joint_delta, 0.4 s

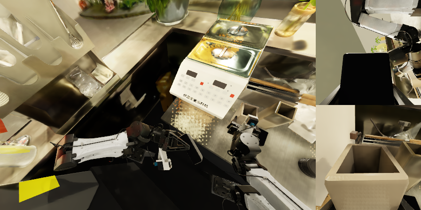R joints 20 71 15 41 33 1, 340 -285 151, 95 -24 -23, -22 -97 12, 70. L joints -55 62 28 48 37 98, 112 -23 328, -4 -98 20, 28 -20 -94, 70. Camera 62 4 734, 39 28 -88, 31 -94 -16

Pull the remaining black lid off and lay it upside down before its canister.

R422680595668452499459 L511553475662559557459
